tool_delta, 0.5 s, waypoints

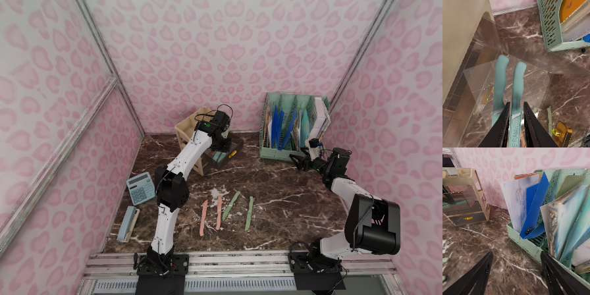R 354 692 540, -54 27 80, 83 2 56, 75. L 8 692 571, 27 90 36, 93 -14 -35, 23. Camera 884, -1 77 64, 100 1 0

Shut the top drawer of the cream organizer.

R500500500500500500501 L536505409505532495499
